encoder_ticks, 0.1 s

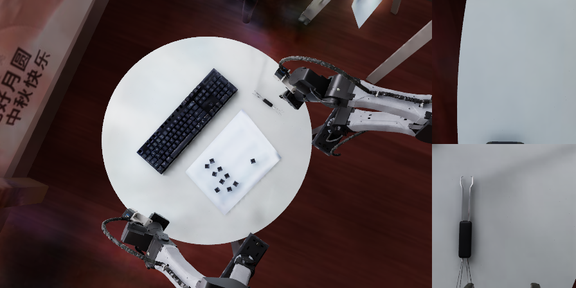R joints 11 58 36 -41 6 13, 238 -279 87, 45 -2 -89, -5 -100 0, 38. L joints 13 102 56 -23 4 11, 365 379 14, 36 0 -93, 2 -100 0, 16. Camera 272 103 1031, 6 -9 -99, -81 -58 0
2176,2713,2454,1585,2118,2194,38,2190,3205,2680,1781,2097,2174,16

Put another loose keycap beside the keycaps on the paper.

2179,2712,2454,1586,2121,2197,38,2193,3188,2693,1753,2101,2185,0
